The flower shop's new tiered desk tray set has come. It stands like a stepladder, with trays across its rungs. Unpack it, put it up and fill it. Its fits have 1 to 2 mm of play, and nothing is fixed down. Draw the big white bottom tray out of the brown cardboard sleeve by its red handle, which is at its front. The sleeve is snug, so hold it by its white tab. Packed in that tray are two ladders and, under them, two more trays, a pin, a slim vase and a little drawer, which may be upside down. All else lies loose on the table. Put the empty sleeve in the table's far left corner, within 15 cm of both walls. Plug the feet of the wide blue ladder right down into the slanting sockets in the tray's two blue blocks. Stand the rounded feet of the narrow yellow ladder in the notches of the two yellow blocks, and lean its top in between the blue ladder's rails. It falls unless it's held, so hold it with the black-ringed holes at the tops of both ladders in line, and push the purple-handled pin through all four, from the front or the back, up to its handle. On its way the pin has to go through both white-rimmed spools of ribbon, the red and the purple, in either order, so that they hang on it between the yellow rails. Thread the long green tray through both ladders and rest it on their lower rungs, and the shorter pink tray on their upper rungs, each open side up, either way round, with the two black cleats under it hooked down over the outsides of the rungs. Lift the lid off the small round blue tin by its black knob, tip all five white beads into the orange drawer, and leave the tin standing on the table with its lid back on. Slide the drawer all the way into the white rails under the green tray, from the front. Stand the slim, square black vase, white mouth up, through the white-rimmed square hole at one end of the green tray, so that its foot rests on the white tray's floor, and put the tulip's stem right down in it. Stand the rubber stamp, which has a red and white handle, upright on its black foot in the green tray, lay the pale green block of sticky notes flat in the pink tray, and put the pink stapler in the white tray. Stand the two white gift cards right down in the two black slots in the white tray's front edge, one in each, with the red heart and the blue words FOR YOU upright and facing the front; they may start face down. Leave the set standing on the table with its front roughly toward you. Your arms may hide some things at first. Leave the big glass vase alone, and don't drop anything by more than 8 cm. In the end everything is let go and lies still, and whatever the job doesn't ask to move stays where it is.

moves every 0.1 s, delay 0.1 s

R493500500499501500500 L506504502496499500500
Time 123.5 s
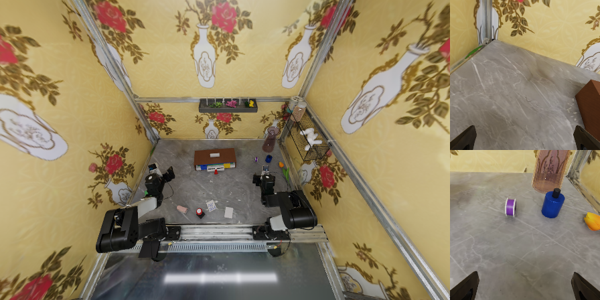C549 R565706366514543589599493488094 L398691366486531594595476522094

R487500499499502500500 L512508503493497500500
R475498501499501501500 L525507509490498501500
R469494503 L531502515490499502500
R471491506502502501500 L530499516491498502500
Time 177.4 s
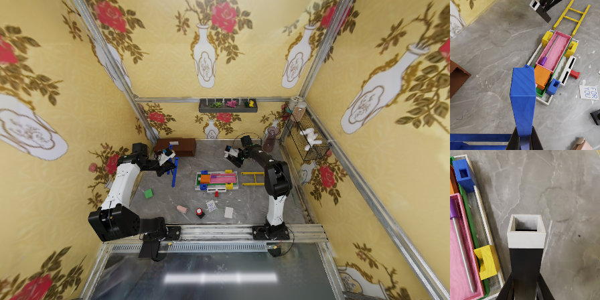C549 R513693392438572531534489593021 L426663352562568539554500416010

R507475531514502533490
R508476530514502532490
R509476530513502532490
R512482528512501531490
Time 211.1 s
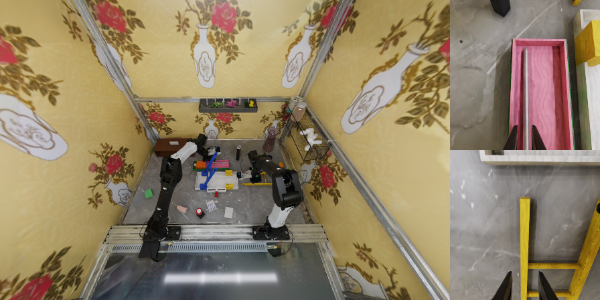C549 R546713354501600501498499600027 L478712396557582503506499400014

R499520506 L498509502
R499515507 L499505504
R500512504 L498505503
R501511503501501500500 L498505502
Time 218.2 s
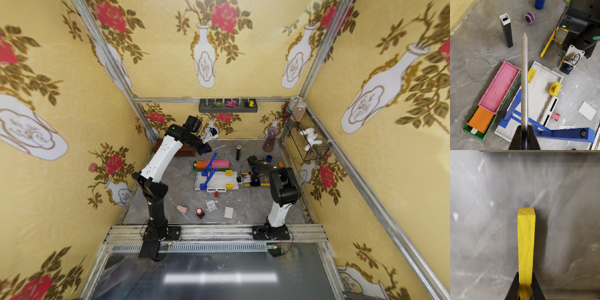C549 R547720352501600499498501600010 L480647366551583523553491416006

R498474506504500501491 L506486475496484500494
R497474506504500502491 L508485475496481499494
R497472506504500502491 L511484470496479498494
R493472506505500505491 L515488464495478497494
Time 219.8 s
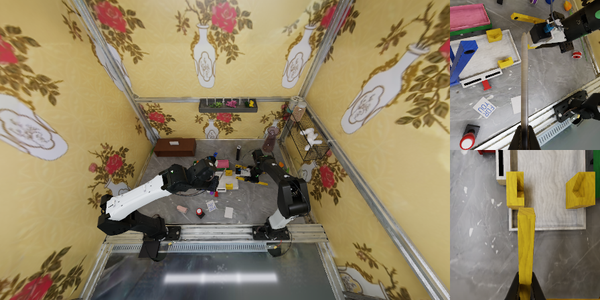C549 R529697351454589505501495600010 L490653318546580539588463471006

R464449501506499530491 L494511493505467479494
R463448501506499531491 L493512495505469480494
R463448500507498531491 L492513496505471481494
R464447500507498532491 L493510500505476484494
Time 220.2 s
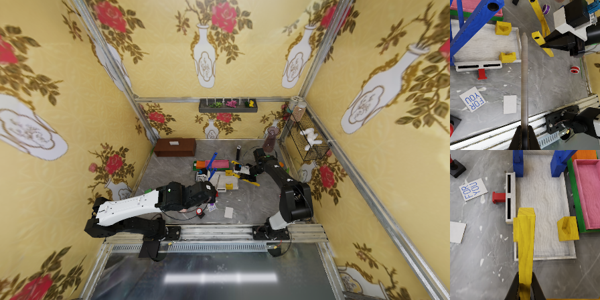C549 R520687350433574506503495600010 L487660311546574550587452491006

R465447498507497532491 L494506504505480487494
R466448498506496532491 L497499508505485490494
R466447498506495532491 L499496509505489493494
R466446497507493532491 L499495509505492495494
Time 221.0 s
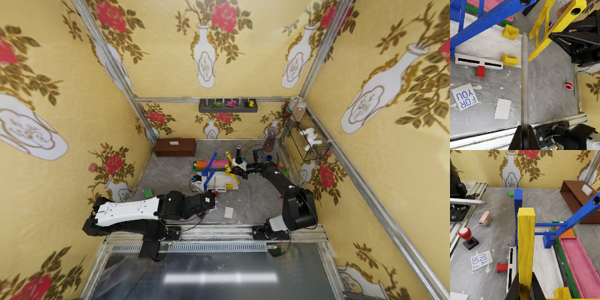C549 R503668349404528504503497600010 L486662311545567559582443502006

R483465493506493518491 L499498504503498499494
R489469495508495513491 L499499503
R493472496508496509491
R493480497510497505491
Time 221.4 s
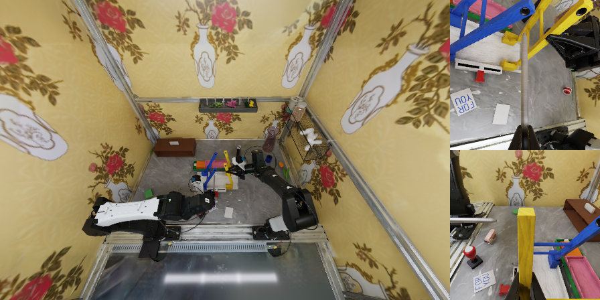C549 R501666349402519501501498600010 L486661312544565561582443503006

R492487496510497503491
R491493497509498502491
R493493498508499502491
R493495499508499501491
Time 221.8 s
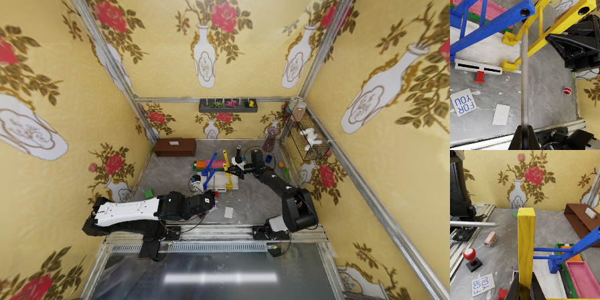C549 R499666348402518500499496600010 L486661312544565561582442503006

R493496500507500501491
R493498500507500500491
R493501501506500500491
R493501503506500500491
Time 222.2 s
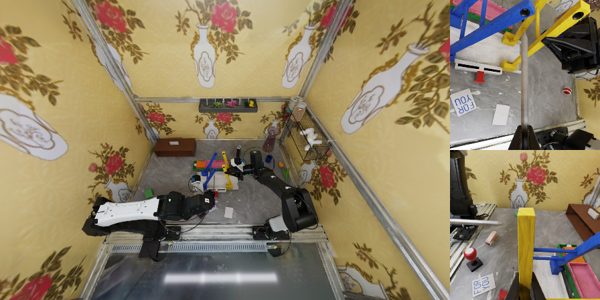C549 R498667347402518499498496600010 L486661312544565561582442503006

R494499503506500500491
R495496503506501500491
R496493502507501500491
R496493502507501501491
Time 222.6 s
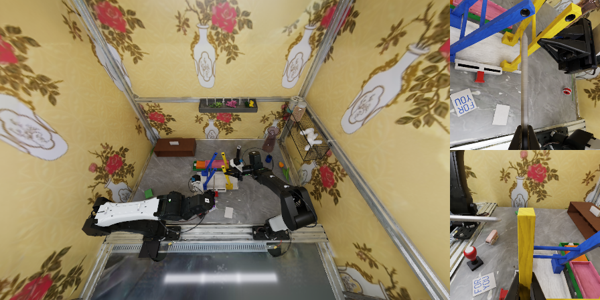C549 R498668347402518499498497600010 L486661312544565561582442503006

R496493502507501501491
R496493502507501501491
R497493502506501500491
R499493501504500500491
R500493501503500501491
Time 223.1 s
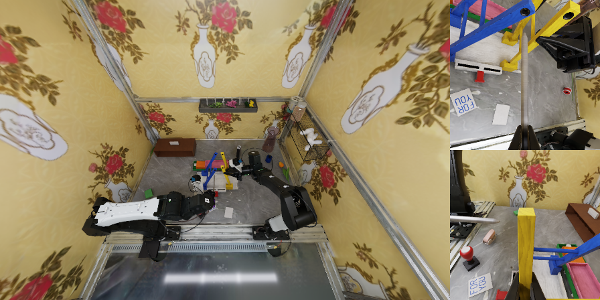C549 R497668348402519500499493600010 L486661312544566561582442502006

R500493500
R500493500
R500495500
R500497500
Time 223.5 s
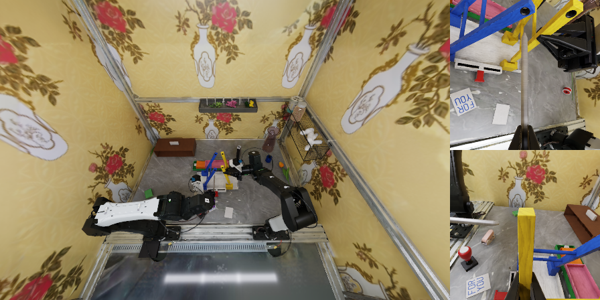C549 R497667348402518500499491600010 L486661312544566561582442502006

R500498500
R500498500
R500498500
hold
R500498500
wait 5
R500502500
R500505501501500501491
R500509500
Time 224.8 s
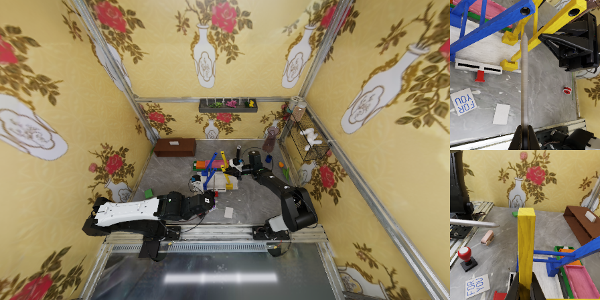C549 R497666348402517500499489599010 L486661312544566561582443502006

R500513499
R500516495497500499491
R500516493496500499491
R501515493495501499491
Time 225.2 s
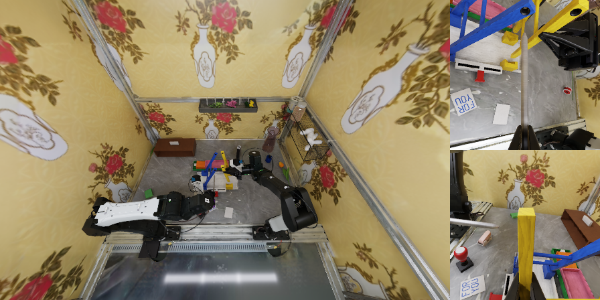C549 R497666348401516501499486599010 L486661312544566561582443502006

R500515493496500499491
R501514495495501498491
R501514497495501498491
R501515500494501498491
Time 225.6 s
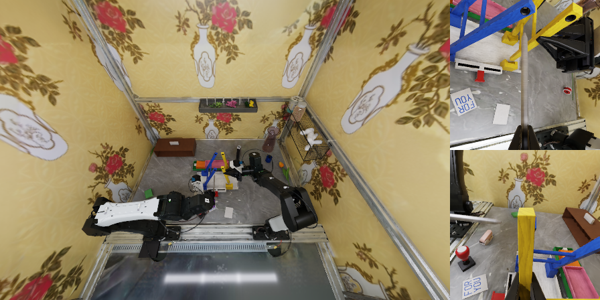C549 R497668347401516501499488599010 L486661312544566561582443502006

R501516503492501498491
R501517505490501498491
R501517507489500498491
R500516508490501498491
R500514509490501497491
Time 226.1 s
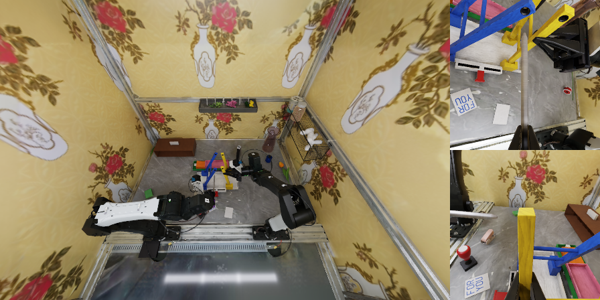C549 R496670348401517500498492600010 L486661312544566561582443502006

R498515506491501495491
R495515505491501493491
R494517502492501492491
R493517502494502492491
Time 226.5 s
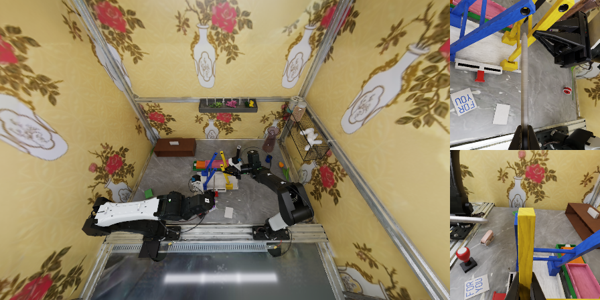C549 R495669350402519499498496600010 L486661312544566561582443502006

R492516501495502492491
R493516502496502492491
R496515503496502493491
R499516503496502494491
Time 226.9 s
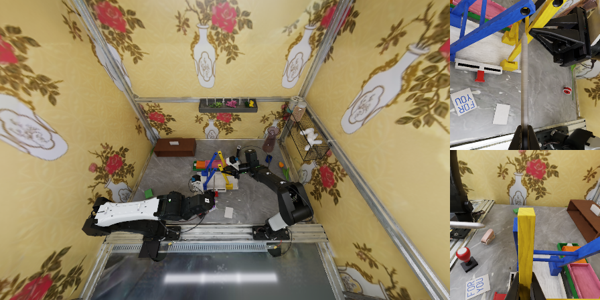C549 R493669350403522498497496600010 L486661312544566561582443502006

R500517502495502495491
R500517502496502496491
R500516502496502496491
R500514502496502496491
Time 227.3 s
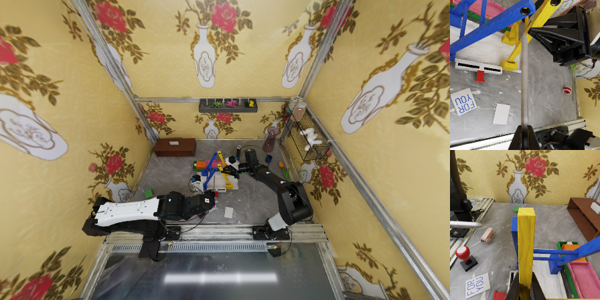C549 R493670350403523498497496600010 L486661312544566561582443502006

R500514502496502497491
R500513501496502497491
R501513500495502497491
R501513500495502497491
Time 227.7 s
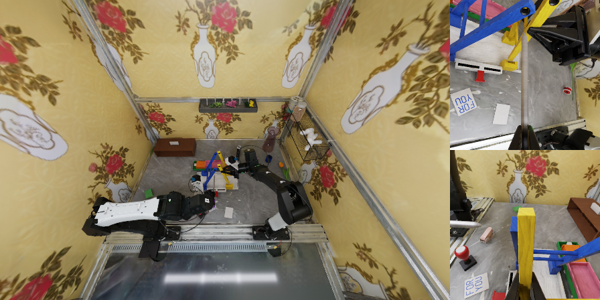C549 R493670351403523498497496600010 L486661312544566561582443502006

R504508499498502499491
R507503499500502501491
R509499496501502503491
R511494493503501504491
R513491492504501505491
R514488492504501505491
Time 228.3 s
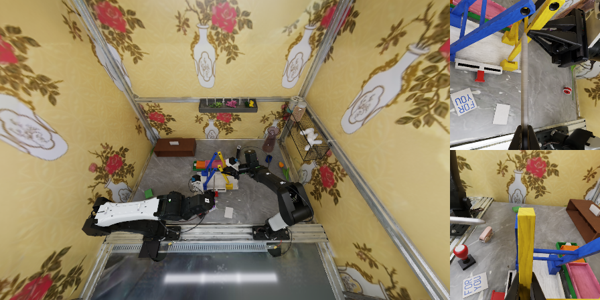C549 R494670350403522500498493600010 L486661312544566561582443502006

R510488492503500505491
R506487493503499505491
R504488494503499504491
R504488494503498504491
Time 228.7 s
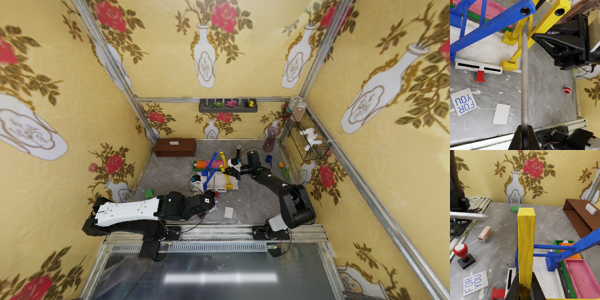C549 R496670349402522502500493600010 L486661312544566561582443502006

R504488494503498504491
R503488494503498504491
R503489494503498504491
R501492496502498503491
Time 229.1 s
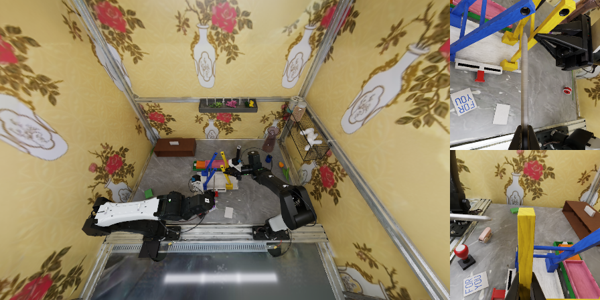C549 R496668348402519502500491600010 L486661312544566561582443502006

R501496498
hold
hold
hold
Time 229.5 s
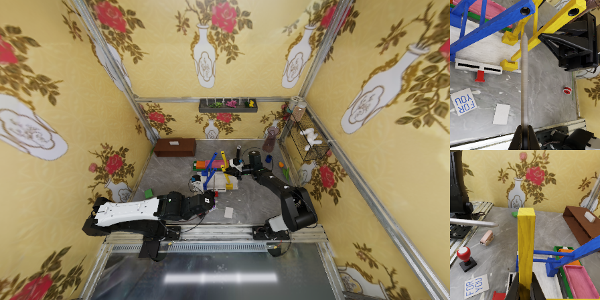C549 R497667348402517501499490599010 L486661312544566561582443502006

hold
R500504501
R500507501
R499510500
R498512499
R498510497
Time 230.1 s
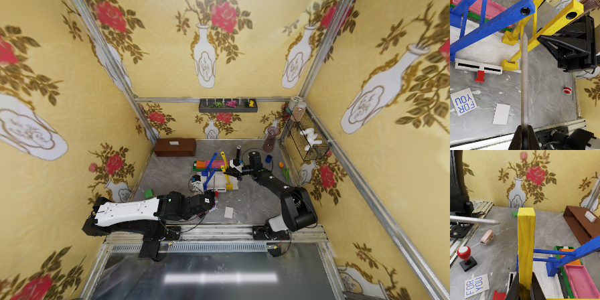C549 R497669347401517501499490599010 L486661312544566561582443502006

R497507496
R497505497
R498504498
R499506500
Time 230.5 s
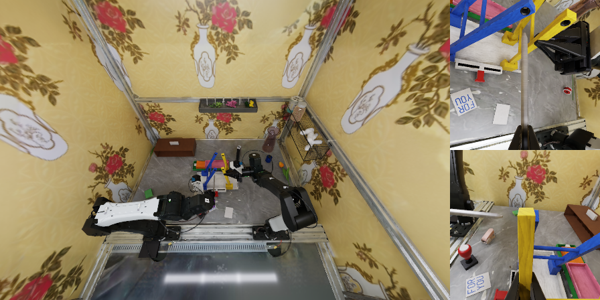C549 R497670346401517501499490599010 L486661312544566561582443502006

R500508501498501499491
R499508504496501499491
R499508506494501499491
R498509508493500498491
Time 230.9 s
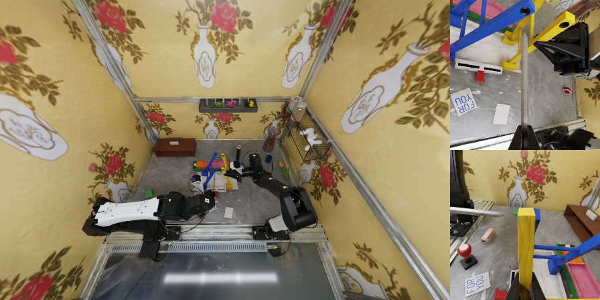C549 R497671347401517501499491600010 L486661312544566561582443502006

R498509510492500498491
R498509511491500497491
R498509510491501497491
R496508508492501495491
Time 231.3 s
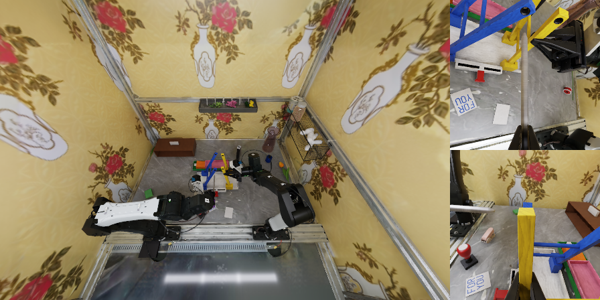C549 R497672349402518500499496600010 L486661312544566561582443502006

R493508506494501494491
R491508505495501493491
R490508505497501492491
R489507505498501492491
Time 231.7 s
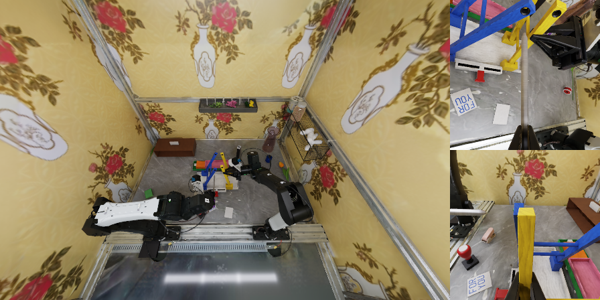C549 R495672350402521499499499600010 L486661312544566561582443502006

R490506505499501493491
R493507504499501495491
R495507504499501496491
R496507504499501496491
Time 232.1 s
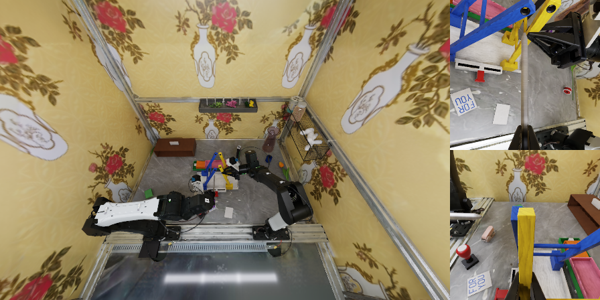C549 R494672350403524499499499600010 L486661312544566561582443502006

R496506504499501497491
R496506504499501497491
R496505504499500497491
R497504503
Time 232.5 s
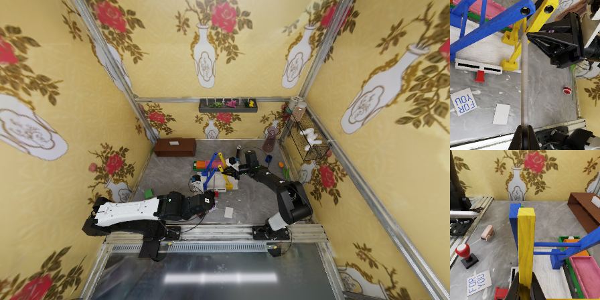C549 R493673350403525499499500600010 L486661312544566561582443502006

R499503502
R499503500
R500503501
R500502501
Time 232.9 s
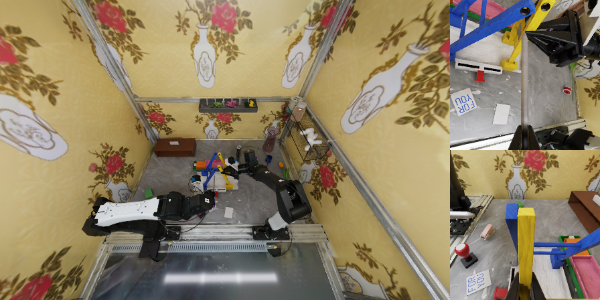C549 R493673351403526499499500600010 L486661312544566561582443502006

R500502501
R500502501
R500502501
R500502501
R500502501
R500502501
R501502501
R501502501
R499503500500501498491 L501499504
R497504500500501497491 L501499508
R496504500500501496491 L502499511
R495503501500500496491 L503499513
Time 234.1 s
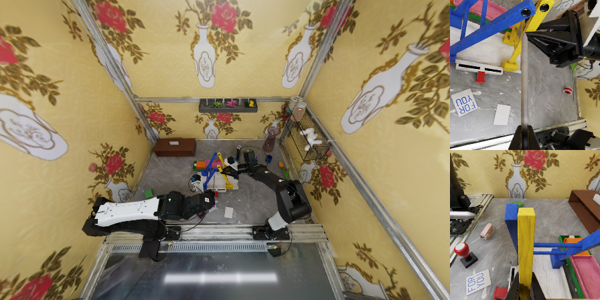C549 R492673351404528499499500600010 L485661313543566561582443503006

R496504500500500496491 L504500512
R497504499500501496491 L504500510
R498504498500501497491 L504501507
R498503499500501497491 L504501504
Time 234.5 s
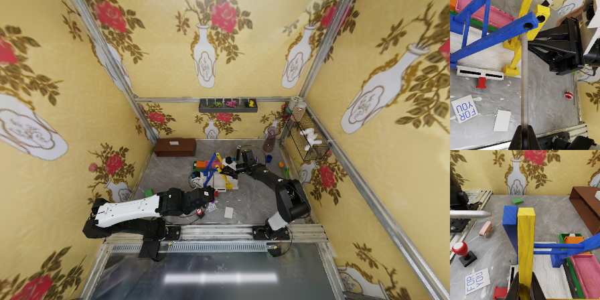C549 R491674351405531499499499600010 L485661317543566562582443503006

R497503499500500497491 L505500501
R496504499500500496491 L504499501
R496504499500501496491 L504499501
R496504499500500496491 L504499501
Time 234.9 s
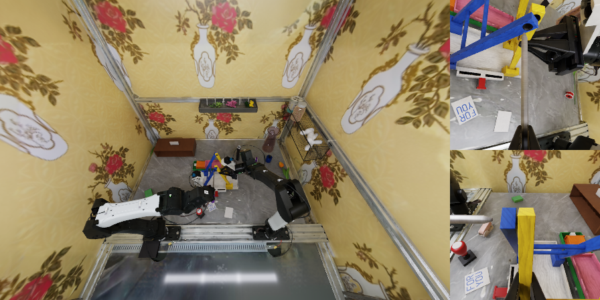C549 R489674351406534499499499600010 L485661317544566561582443502006

R496503499500500496491 L503500501
R497503499500500497491 L502500500
R499502499
R500502499
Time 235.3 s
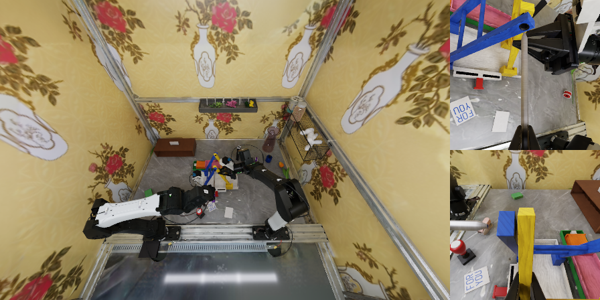C549 R488675351407536499499499600010 L486661317545566561582442502006

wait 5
L501501502
L501500505501500500494
L501500507
L501500508
L502500507
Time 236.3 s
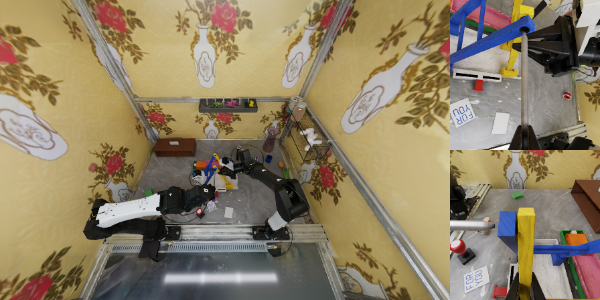C549 R488675351407536499499499600010 L485661319545565561582442502006

L503500507
L502500508
L502500510
L502499510
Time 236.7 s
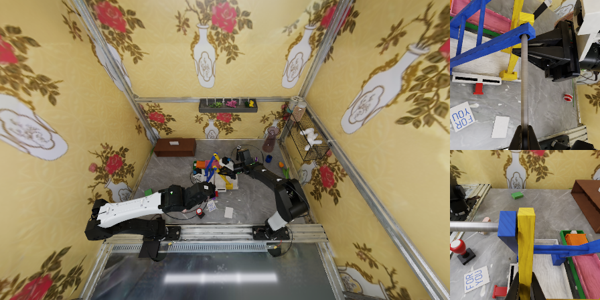C549 R488675351407537499499499600010 L485661322544565561582443502006

L502499509
L502499507
L502499507
L501499508
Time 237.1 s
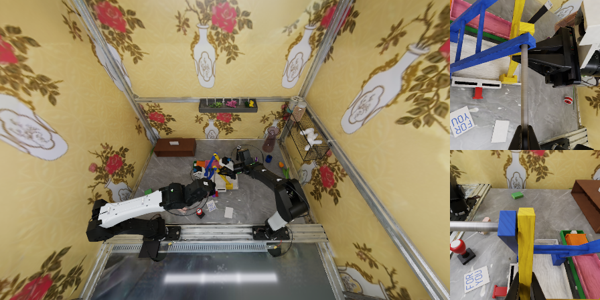C549 R488675351407537499499499600010 L485661324544565562582442502006

L501500507
L502500505
L502500502
hold
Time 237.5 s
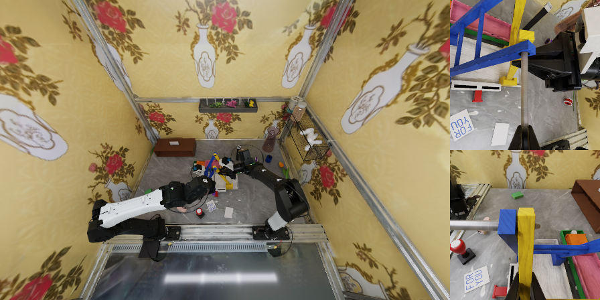C549 R488675351407537499498499600010 L485661326544565562582443502006

hold
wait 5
R501501499500500500519
R501501500500500500519
R500500500500500500515
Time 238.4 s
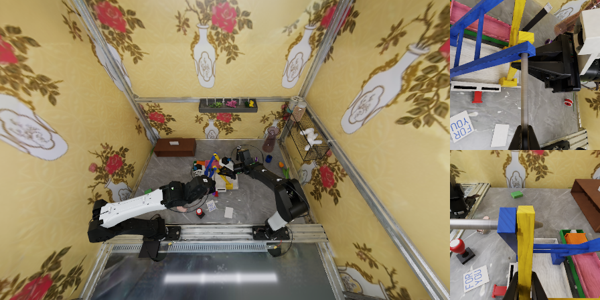C549 R489677350408538500500500600027 L486661327545565562582442502006

R498492501
R498491501
R498491501
R505489499500498502500
R512487497499498501500
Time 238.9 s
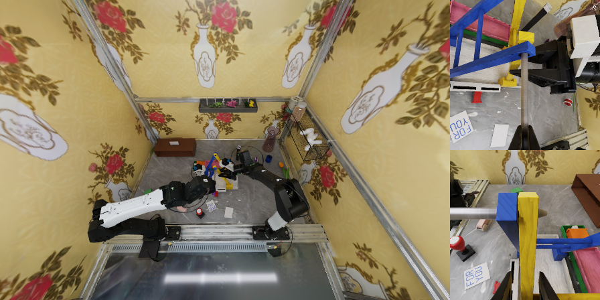C549 R489677350408539500500500600028 L486661327545565562582442502006

R520482497
R528477498500499502500
R526474498501499503500
R522473496502499503500
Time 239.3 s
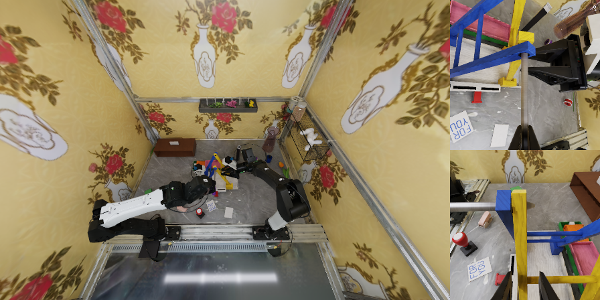C549 R496674352408540501501501600028 L486661327545565562582442502006

R512480494502497503500
R506487493501497503500
R503490493500498503500
R502491494500498503500
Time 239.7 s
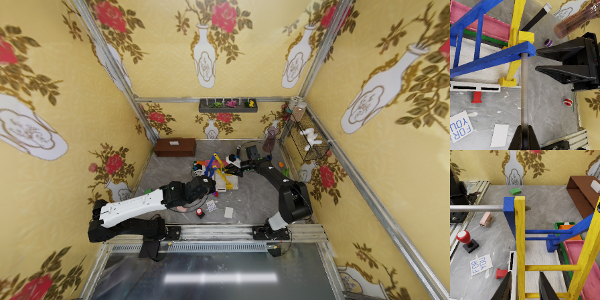C549 R498671352408539500500500600028 L486661327545565562582442502006

R506493502501503502500
R509495508501507502500
R517502515500515501500
R524511520499520499500
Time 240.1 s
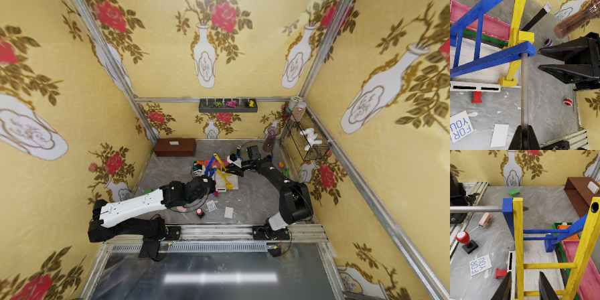C549 R502671354408538506507500600028 L486661327545565562582442502006

R529518525498525498517
R532518530498528497517
R533518531499530497509
R534517533500530497500
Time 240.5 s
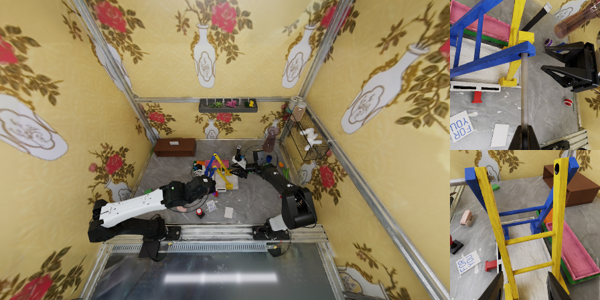C549 R510678359412542524528504596044 L486661327545565562582442502006

R535516534500531497500
R536516535500531497500
R537515534501532497500
R538515533501532498500
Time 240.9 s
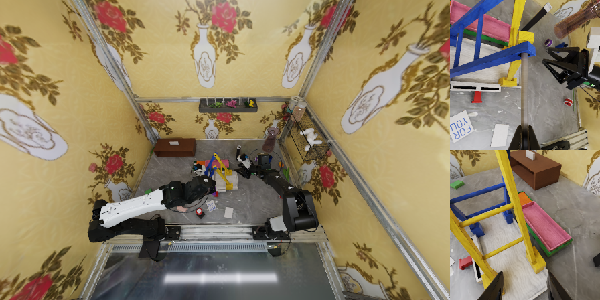C549 R520685366424547545553506585044 L486661327544565562582443502006

R539514533501532498500
R540514534502532498500
R541515534501533497500
R541519533500533497500
